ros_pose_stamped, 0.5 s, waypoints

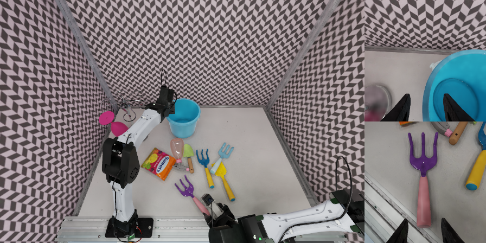R 54 -39 74, 48 42 -77, 65 -76 -1, 44. L 549 169 214, 77 9 -63, 9 -100 -3, 45. Camera -40 65 798, 63 1 -77, 0 -100 -1
right_pose: {position: {x: 0.0537, y: -0.0393, z: 0.0737}, orientation: {x: -0.882, y: -0.323, z: -0.319, w: 0.122}}
right_gripper: {position: 0.0444}
left_pose: {position: {x: 0.5491, y: 0.1688, z: 0.2143}, orientation: {x: -0.902, y: -0.033, z: -0.430, w: 0.033}}
left_gripper: {position: 0.0450}

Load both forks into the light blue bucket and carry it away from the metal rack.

right_pose: {position: {x: 0.0542, y: -0.0405, z: 0.0731}, orientation: {x: -0.882, y: -0.323, z: -0.321, w: 0.118}}
left_pose: {position: {x: 0.5503, y: 0.1692, z: 0.2093}, orientation: {x: -0.900, y: -0.032, z: -0.433, w: 0.033}}
left_gripper: {position: 0.0443}
